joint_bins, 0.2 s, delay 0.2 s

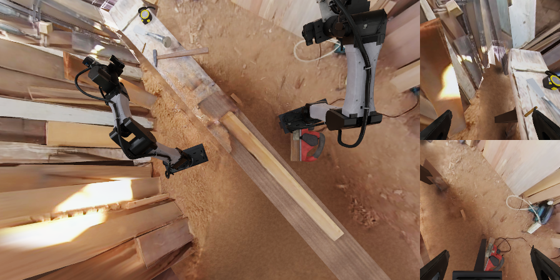R joints -13 77 98 -85 -5 -12, 270 -355 313, 47 -1 -88, 1 -100 2, 92. L joints 18 111 76 5 5 -12, 537 471 160, 85 20 -49, 34 -92 21, 91. Camera 3 5 1088, 5 14 -99, -34 -93 -15

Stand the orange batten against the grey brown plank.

128 128 128 128 128 128 255 98 130 132 115 129 141 253
